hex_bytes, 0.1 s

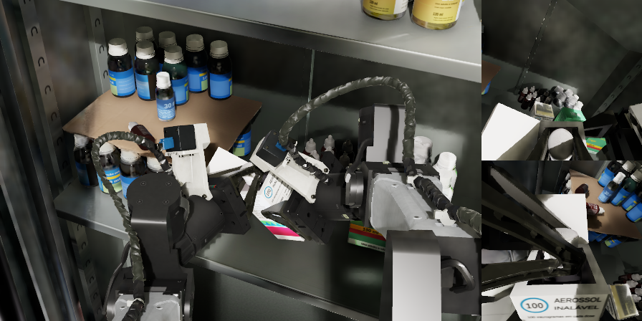R 51 537 603, -65 52 56, 44 -34 83, 50. L 12 498 608, 61 -5 79, 68 -48 -55, 23. Camera 709, 0 62 79, 100 0 0

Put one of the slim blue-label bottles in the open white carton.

80080080080580B7F58A68028198047E6803806A05
